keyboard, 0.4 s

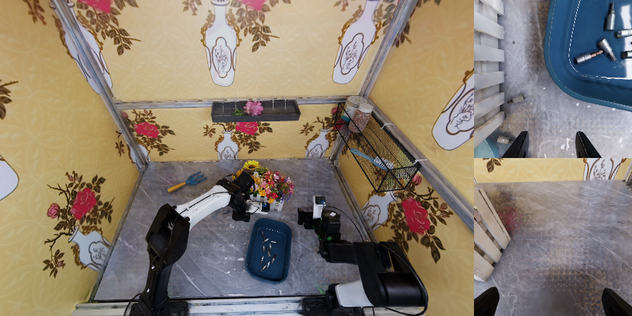R 310 808 461, -3 43 90, 100 3 2, 93. L 27 794 432, 32 94 8, -12 12 -98, 42. Camera 892, -2 71 70, 100 2 0

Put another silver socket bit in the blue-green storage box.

L> a44 f13 w31 k3 e1 j1
